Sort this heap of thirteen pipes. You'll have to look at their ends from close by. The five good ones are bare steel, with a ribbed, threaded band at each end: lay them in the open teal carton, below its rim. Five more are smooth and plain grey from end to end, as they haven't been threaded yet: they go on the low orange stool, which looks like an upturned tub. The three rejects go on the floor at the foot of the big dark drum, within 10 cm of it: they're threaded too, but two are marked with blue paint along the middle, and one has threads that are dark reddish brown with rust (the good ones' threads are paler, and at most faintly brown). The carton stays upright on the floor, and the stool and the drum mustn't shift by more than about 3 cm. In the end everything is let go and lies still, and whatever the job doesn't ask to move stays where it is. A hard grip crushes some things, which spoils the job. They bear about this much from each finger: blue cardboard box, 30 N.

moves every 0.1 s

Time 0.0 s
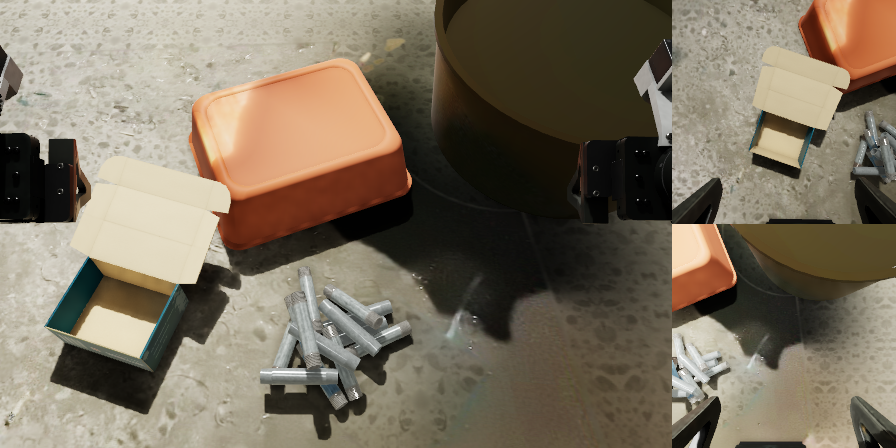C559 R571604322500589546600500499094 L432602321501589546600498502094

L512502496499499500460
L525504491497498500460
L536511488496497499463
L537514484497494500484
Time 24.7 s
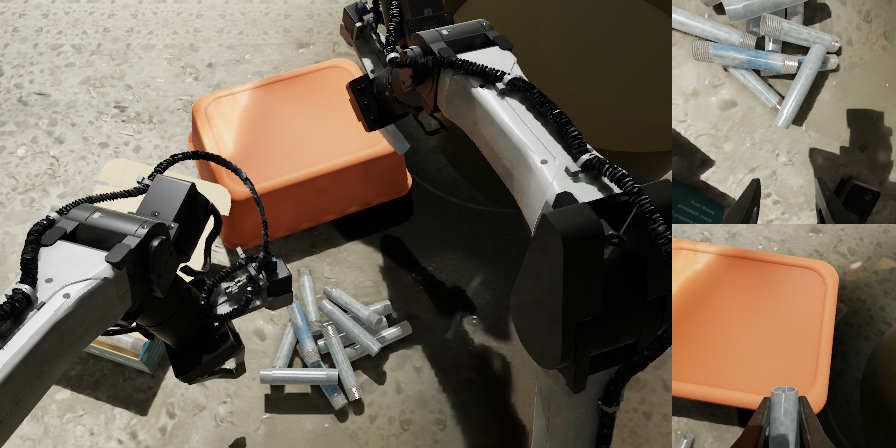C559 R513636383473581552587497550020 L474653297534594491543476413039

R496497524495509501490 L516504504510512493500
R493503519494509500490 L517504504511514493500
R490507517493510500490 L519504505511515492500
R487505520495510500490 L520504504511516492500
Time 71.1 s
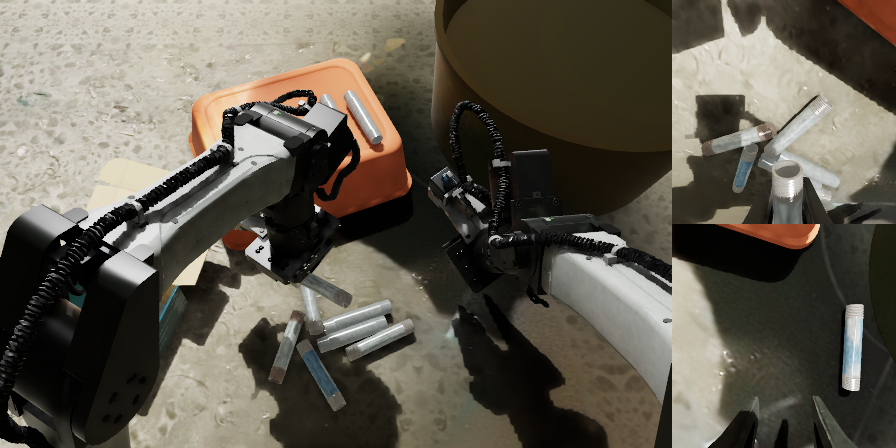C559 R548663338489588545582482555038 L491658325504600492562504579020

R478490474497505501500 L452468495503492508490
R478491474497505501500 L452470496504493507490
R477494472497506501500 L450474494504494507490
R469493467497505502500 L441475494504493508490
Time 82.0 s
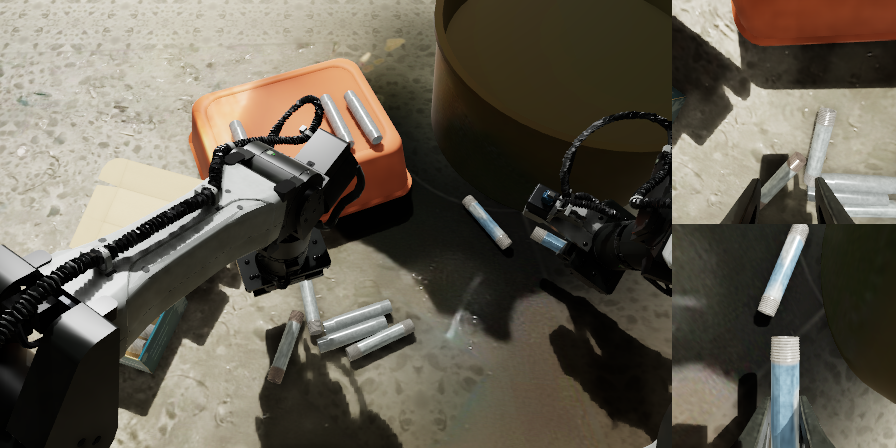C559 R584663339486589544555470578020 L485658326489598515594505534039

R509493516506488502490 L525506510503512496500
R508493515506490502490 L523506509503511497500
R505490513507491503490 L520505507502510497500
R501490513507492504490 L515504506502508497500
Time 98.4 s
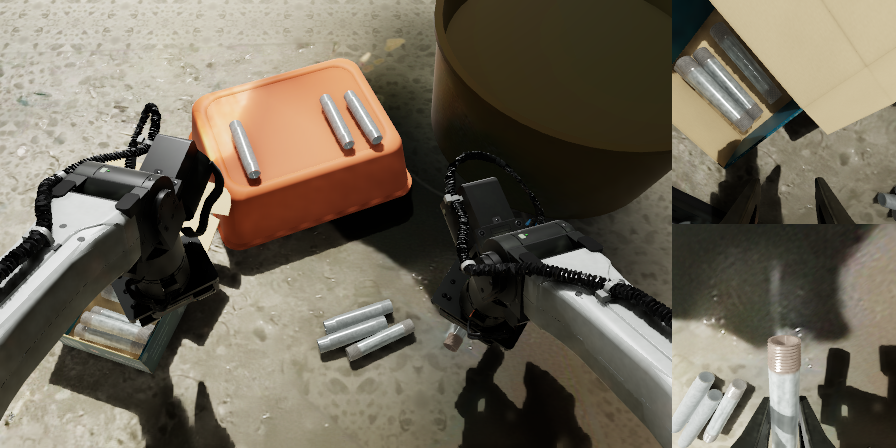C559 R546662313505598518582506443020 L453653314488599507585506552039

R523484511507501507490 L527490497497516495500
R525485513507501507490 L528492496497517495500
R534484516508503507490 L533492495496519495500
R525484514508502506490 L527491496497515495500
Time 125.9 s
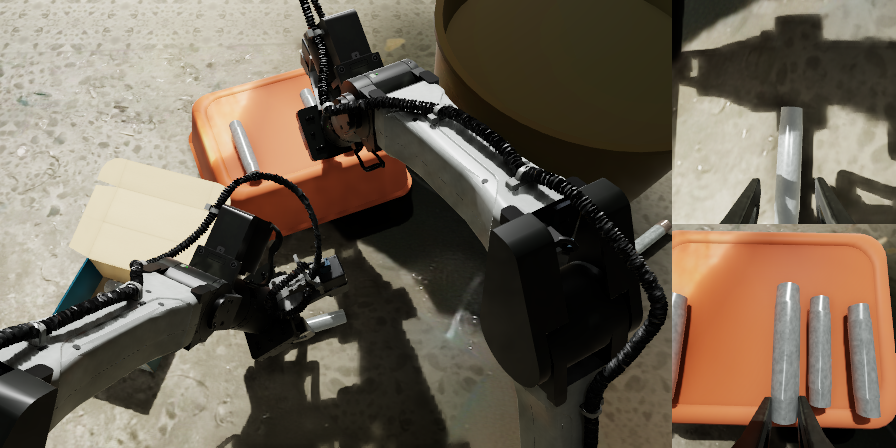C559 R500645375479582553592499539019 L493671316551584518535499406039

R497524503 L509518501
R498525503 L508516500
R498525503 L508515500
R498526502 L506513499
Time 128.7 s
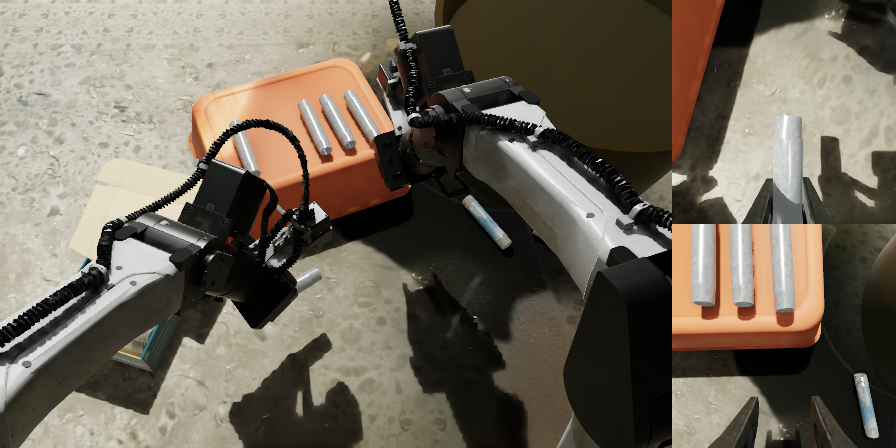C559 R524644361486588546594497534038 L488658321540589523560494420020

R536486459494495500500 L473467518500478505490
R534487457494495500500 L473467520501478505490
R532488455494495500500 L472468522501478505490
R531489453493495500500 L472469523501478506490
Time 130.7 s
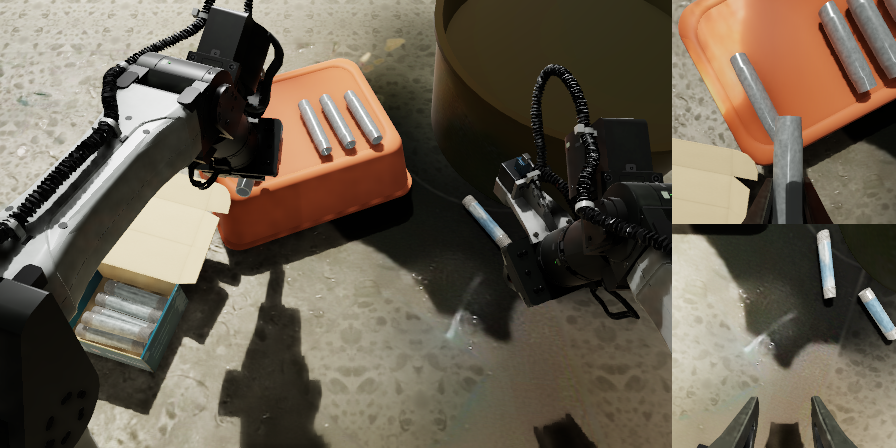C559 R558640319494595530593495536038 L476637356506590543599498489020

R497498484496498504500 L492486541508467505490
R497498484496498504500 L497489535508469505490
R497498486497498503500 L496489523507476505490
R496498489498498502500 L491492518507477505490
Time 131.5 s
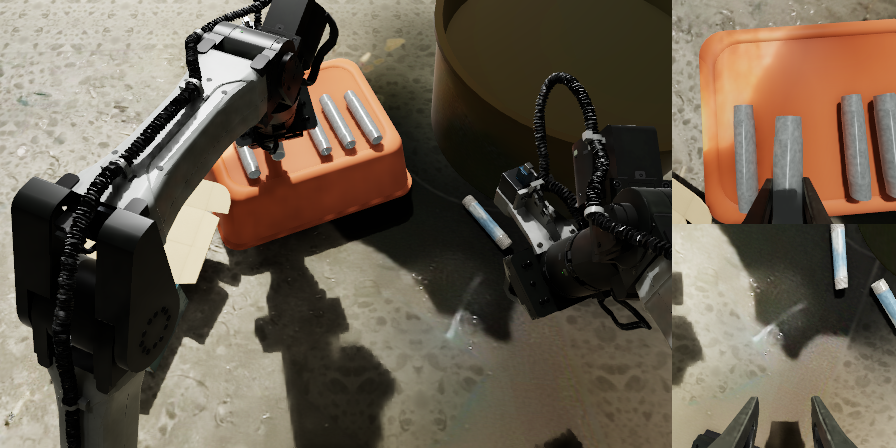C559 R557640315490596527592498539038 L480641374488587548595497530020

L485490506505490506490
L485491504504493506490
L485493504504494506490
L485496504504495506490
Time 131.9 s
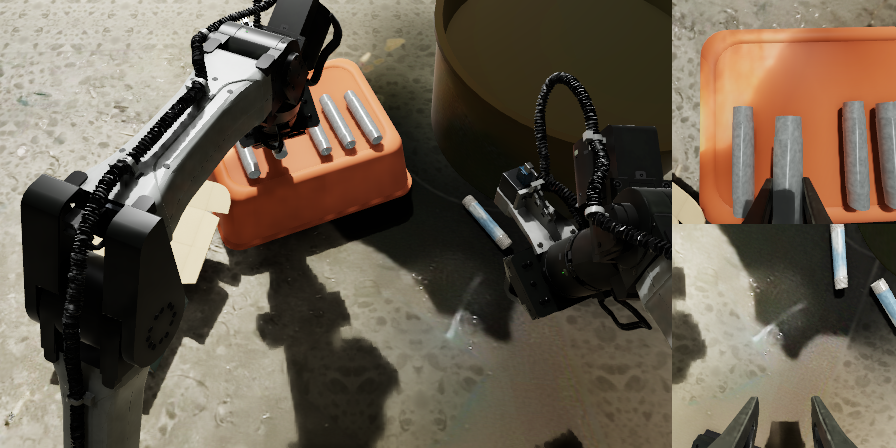C559 R557640315490596527592499539038 L480641375486587548594496534020

L486499505504496507490
L486500505504496507490
L487496507505496506490
L487493507505496506490
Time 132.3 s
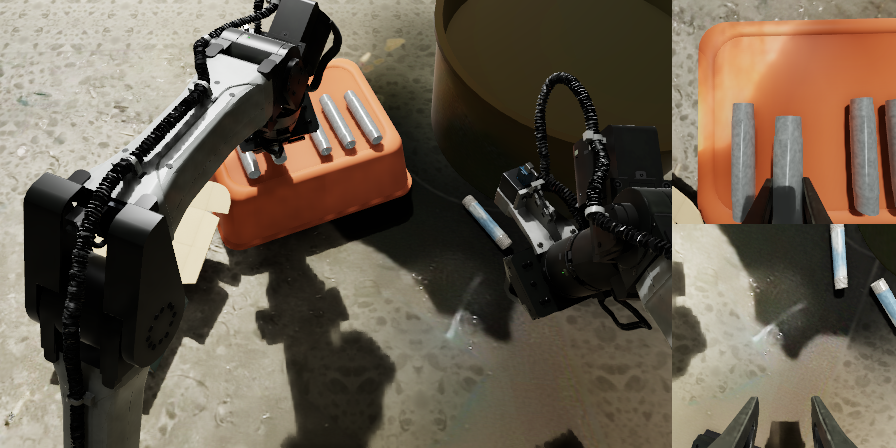C559 R557640315490596527592499539038 L480644375485587547594497534020

L487492507505496506490
L487492507505496506490
L487492507505496506490
L487492507505496506490
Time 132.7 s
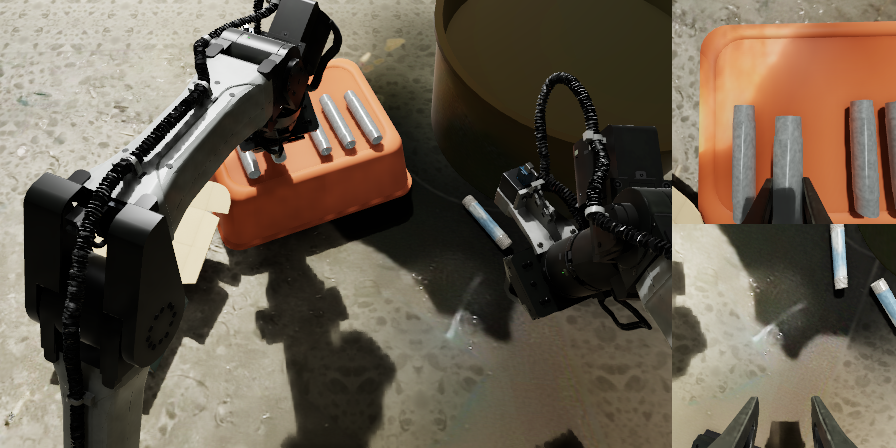C559 R557640315490596527592499539038 L479643375484586548594498535020

L488493506504496506490
L490494504503497504490
L493495503503498503490
L496496502
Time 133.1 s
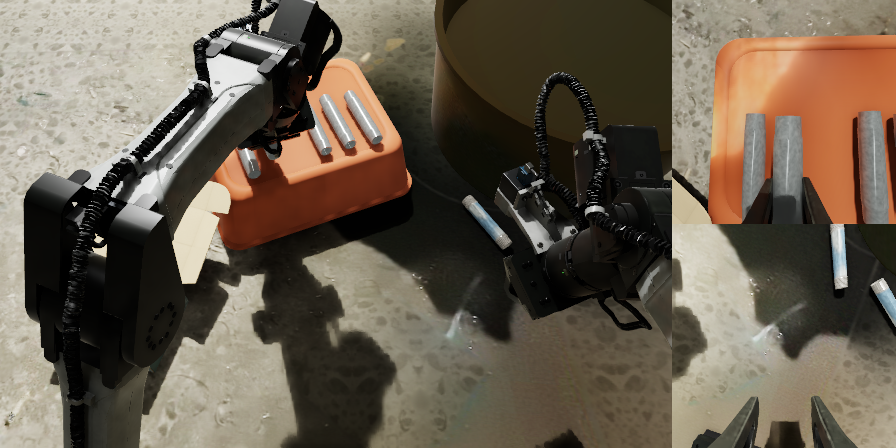C559 R557640315490596527592499539038 L477642376479584550593501537020

L497497502
L498498500
hold
hold
L502506499
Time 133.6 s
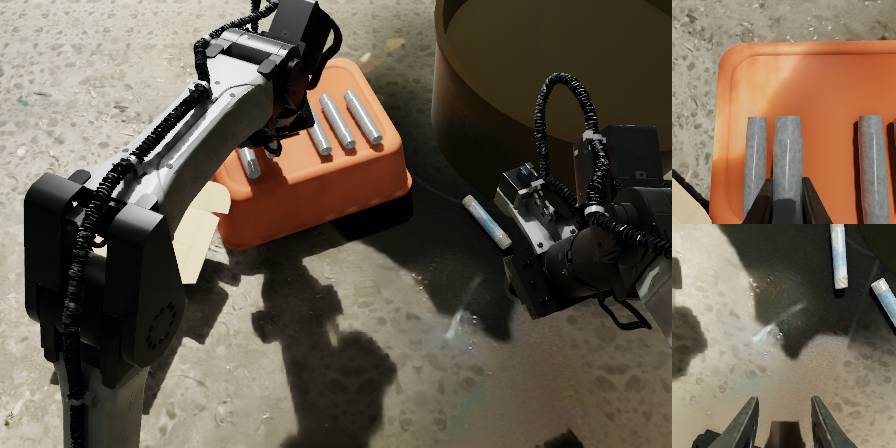C559 R557640315490596527592499539038 L477642376479584550593501537020

L503513499501501501490
L503517501
L502515504
L503509507504501499490
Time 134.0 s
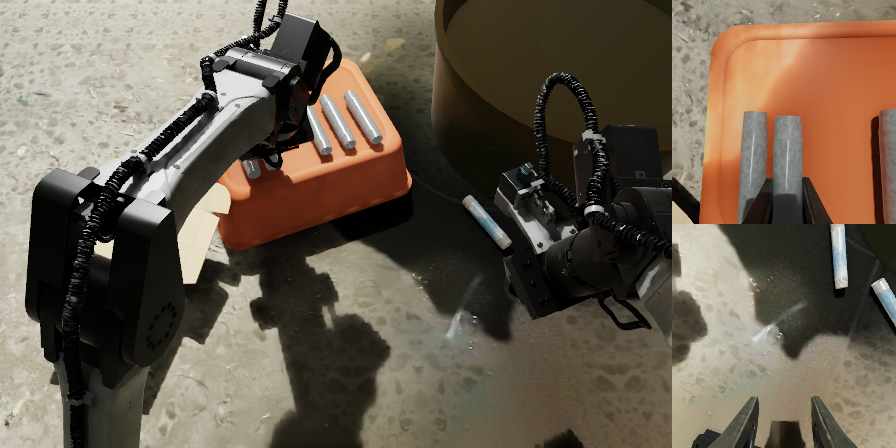C559 R557640315490596527592499539038 L477648376478584550593502538020

L503508507503501499490
L502508505
L502505506
L501505504
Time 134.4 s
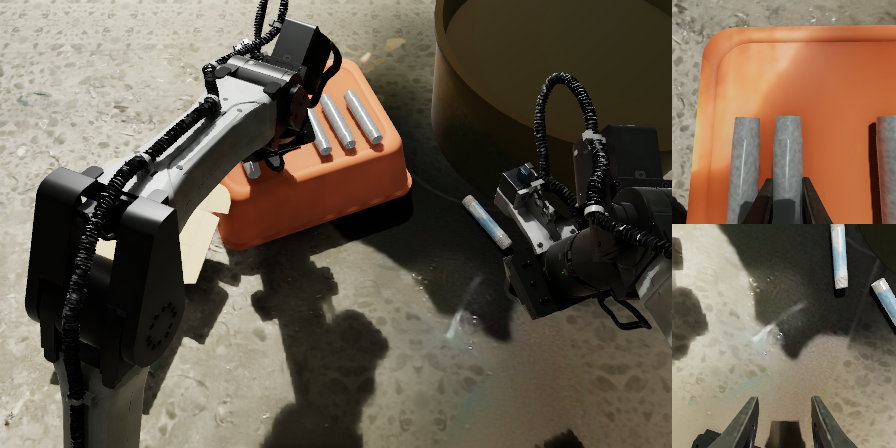C559 R557640315490596527592499539038 L477650377478583552593501538020

L501506502
L501507501
L501506501
L500506500
L500506500
L500506500499501501514
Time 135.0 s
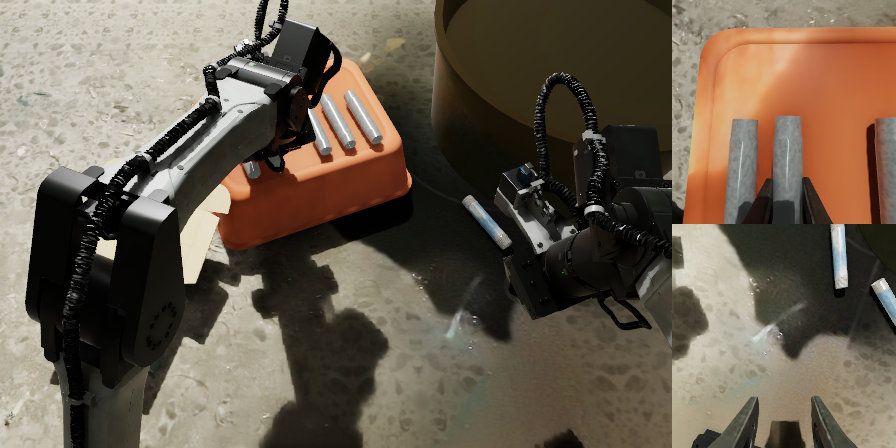C559 R557640315490596527592499539038 L477650378479582552593500538020

L501505500499501501509
L500503500499501501508
L500503499
L499503499
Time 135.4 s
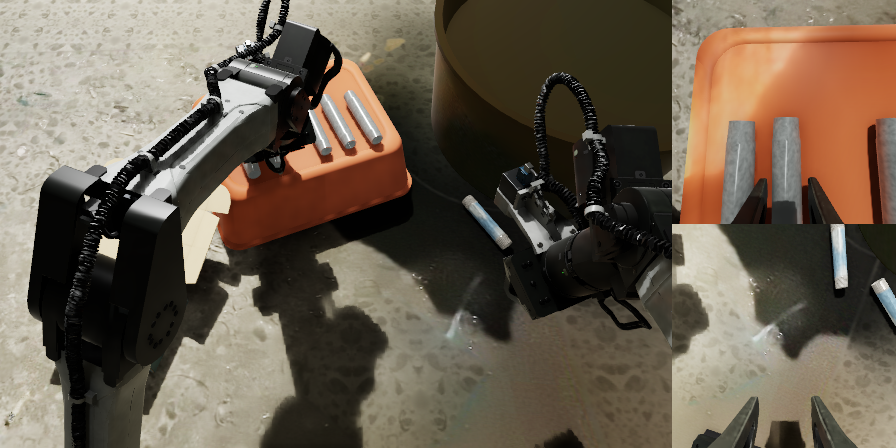C559 R557640315490596527592499539038 L477651378479582552593501537029

L500502499
hold
L504488497500501500500
L507477495501501499500
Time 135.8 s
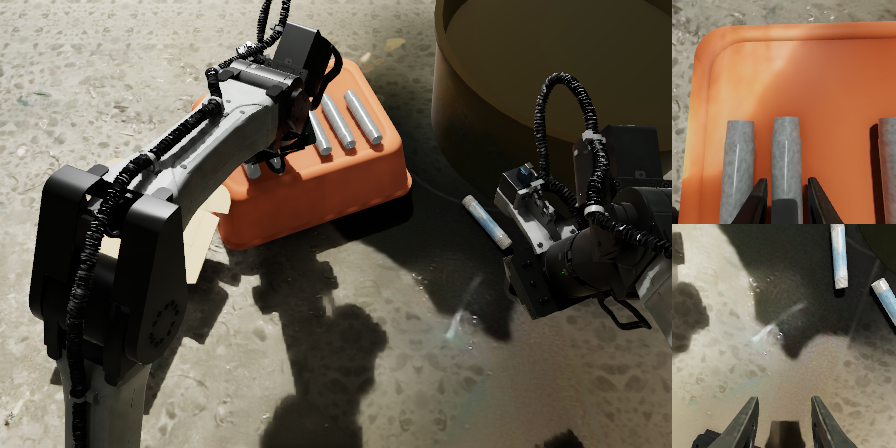C559 R557640315490596527592499539038 L477651378479583552593501537029

L504470494500500500500
L501466492
L501454488
L501444484
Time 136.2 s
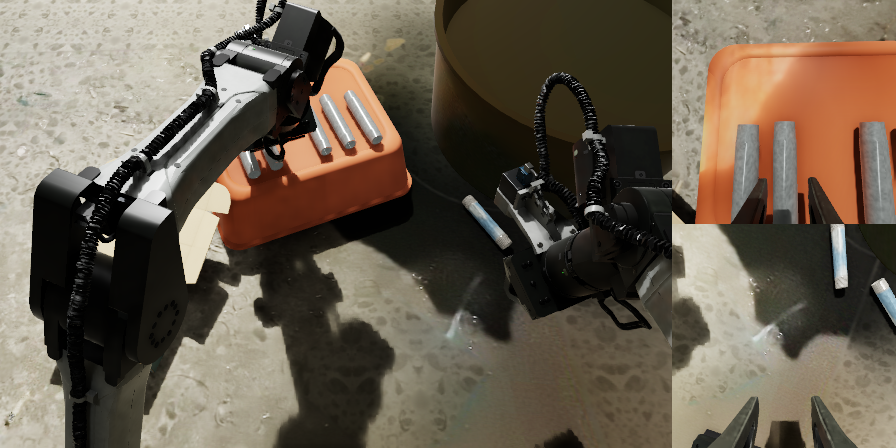C559 R557640315490596527592499539038 L478643378478582553593501537029

L504439479499500500532
L506443474499500500532
L503467472496499501517
L500480476496499501500
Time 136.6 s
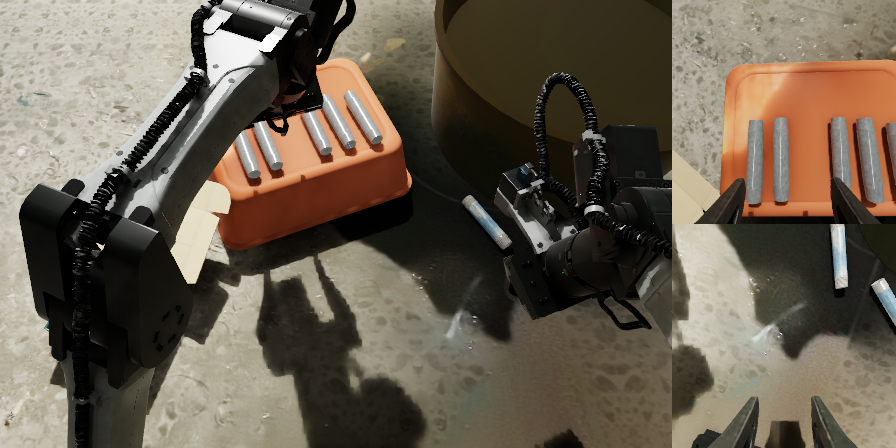C559 R557640315490596527592499539038 L480630376479582554594501535060

L497485482497498500500
L497485487
L498484489
L499483491
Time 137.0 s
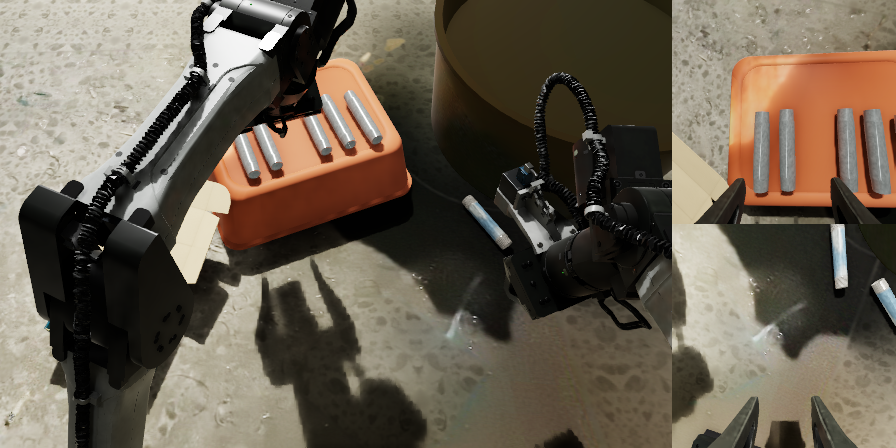C559 R557640315490596527592499539038 L479630374478583551593503536060

L500486492
L501486494
L501487496
L500488498503500499500
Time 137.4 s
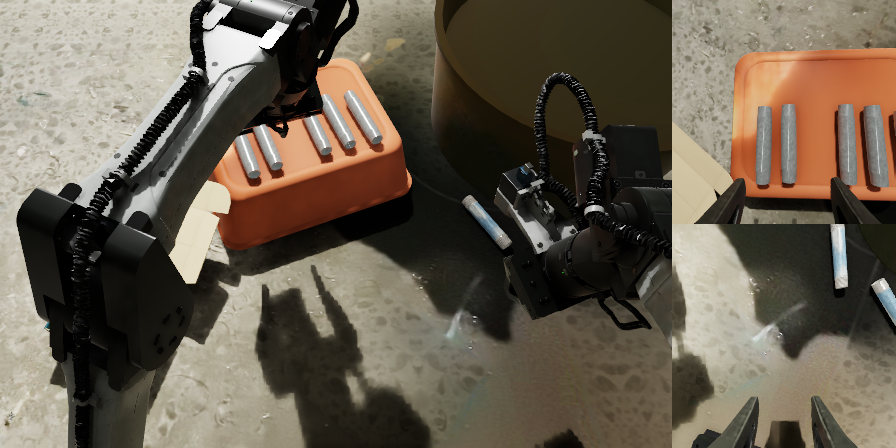C559 R557640315490596527592499539038 L480629372477584550593503537060

L500490499
L500496500
L500502501
L501506501
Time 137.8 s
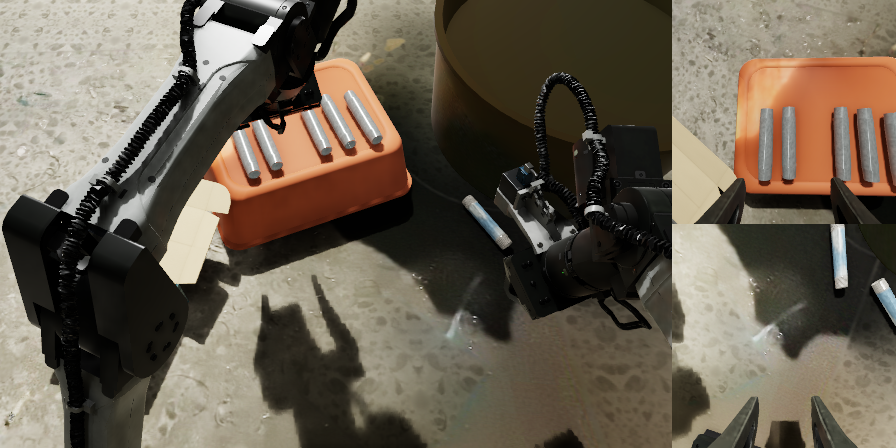C559 R557640315490596527592499539038 L479625372478582552593501537060

L501506501
L501505502
L500505501
L501505501
L500505501
L501504502
L501503502
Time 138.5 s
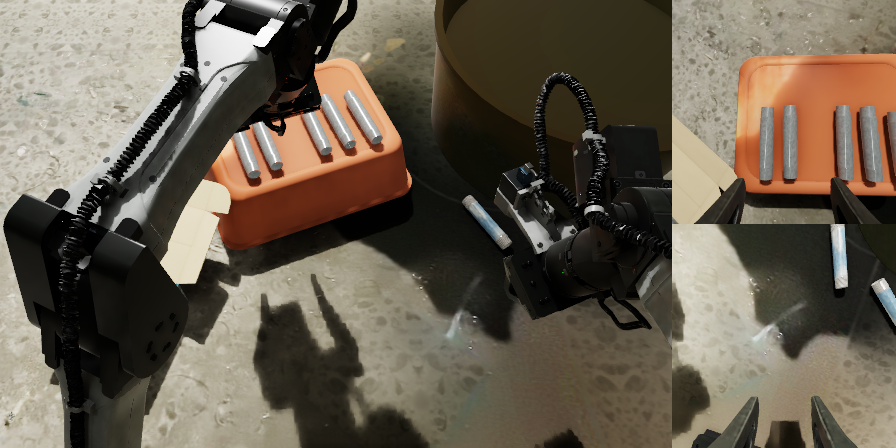C559 R557640315490596527592499539038 L479626371478583552593502537060

L501502503
L501502502
L501502502
L501502501
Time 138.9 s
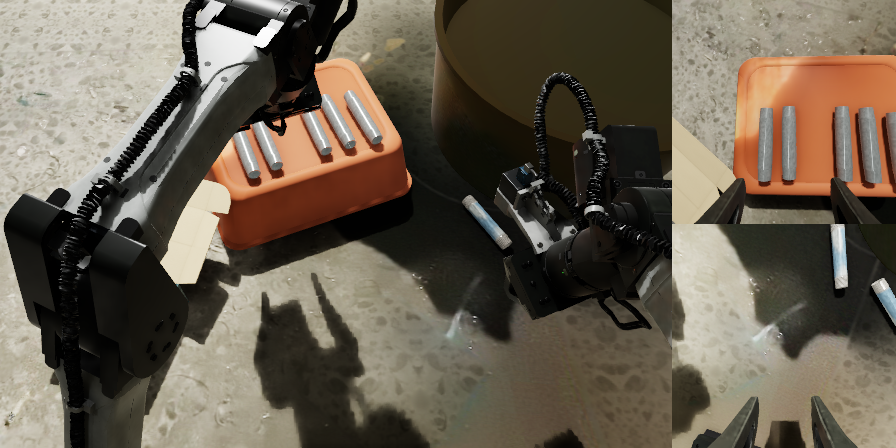C559 R557640315490596527592499539038 L479626372478582552593502537060

hold
hold
hold
hold
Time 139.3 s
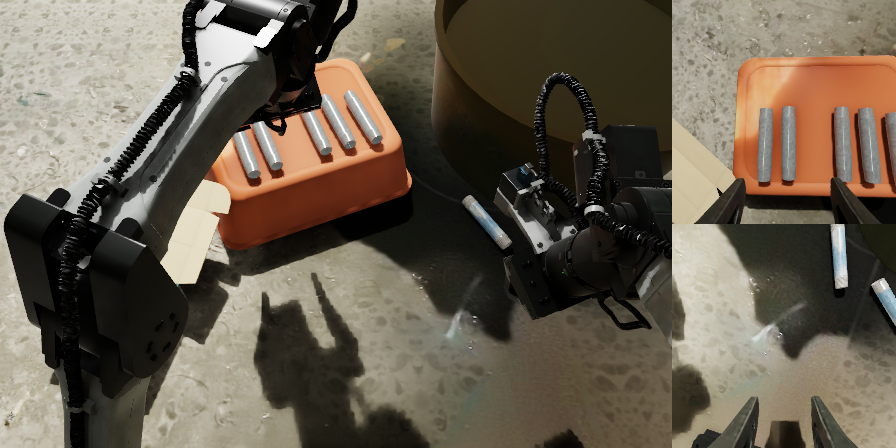C559 R557640315490596527592499539038 L479626372478582552593501537060

hold
hold
hold
hold
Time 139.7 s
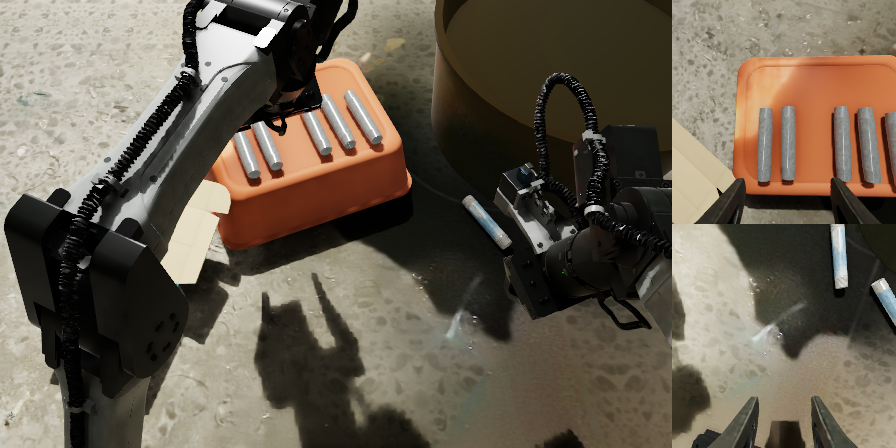C559 R557640315490596527592499539038 L480626372478582552593501537060

hold
hold
hold
hold
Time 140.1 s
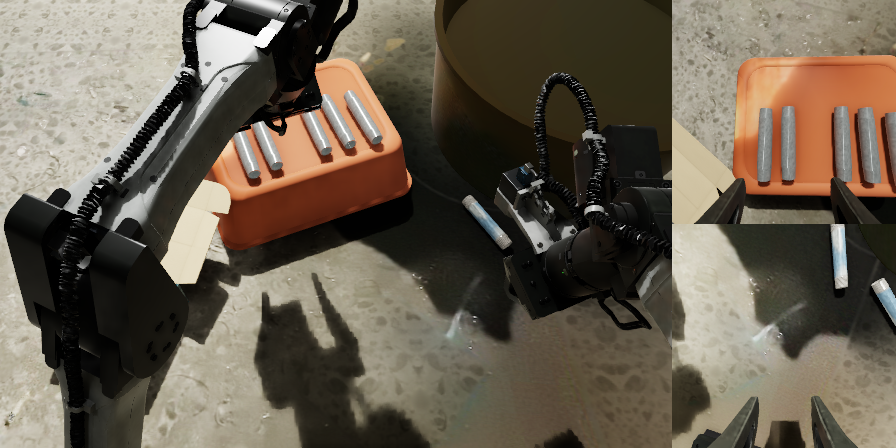C559 R557640315490596527592499539038 L479626372478582552593501537060

done
